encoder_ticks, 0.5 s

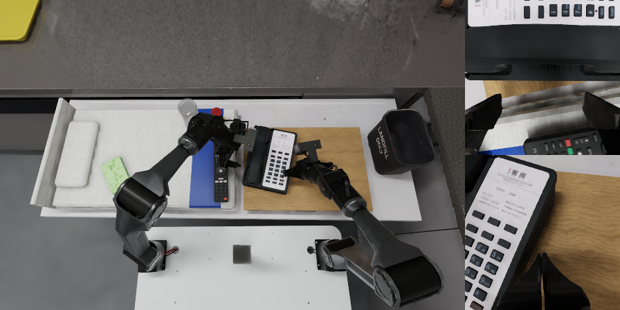R joints 17 72 -33 2 23 6, 275 -202 89, 49 17 -86, 20 -98 -8, 0. L joints -33 111 -87 -22 59 81, 325 -5 107, 2 -39 -92, -96 24 -13, 99. Camera 13 -9 933, 34 3 -94, -1 -100 -4
2244,2862,1670,2074,2310,2115,0,1667,3306,1054,1797,2724,2966,99

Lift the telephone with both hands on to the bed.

2258,2878,1678,2052,2283,2149,0,1661,3323,1074,1789,2681,2982,99
